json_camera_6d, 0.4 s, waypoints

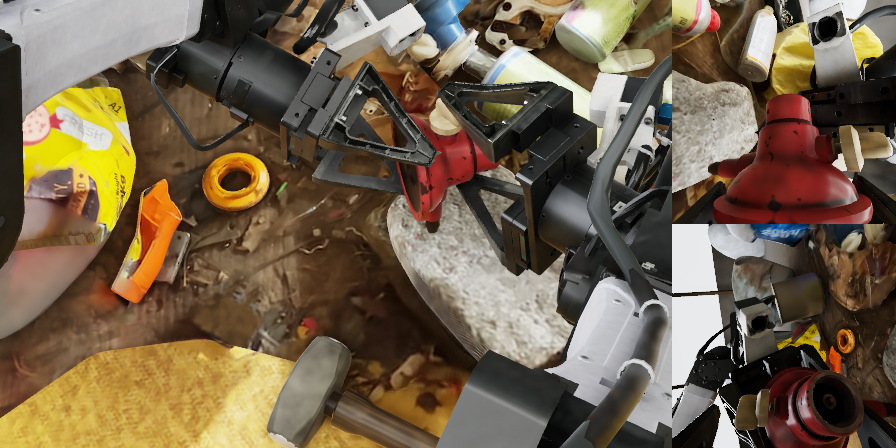R 91 -57 683, -66 -49 57, 22 60 77, 92. L 52 -42 705, 87 49 -5, 5 -19 -98, 85. Camera 781, -10 -48 -87
{"right": {"position": [0.091, -0.057, 0.683], "rotation": [0.717, -0.634, 0.290, 0.217, 0.599, 0.771], "gripper": 0.092}, "left": {"position": [0.052, -0.042, 0.705], "rotation": [0.494, -0.849, 0.187, 0.047, -0.189, -0.981], "gripper": 0.085}}

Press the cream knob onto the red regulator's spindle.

{"right": {"position": [0.090, -0.055, 0.689], "rotation": [0.718, -0.629, 0.296, 0.218, 0.608, 0.764], "gripper": 0.091}, "left": {"position": [0.052, -0.042, 0.705], "rotation": [0.494, -0.849, 0.187, 0.048, -0.188, -0.981], "gripper": 0.043}}
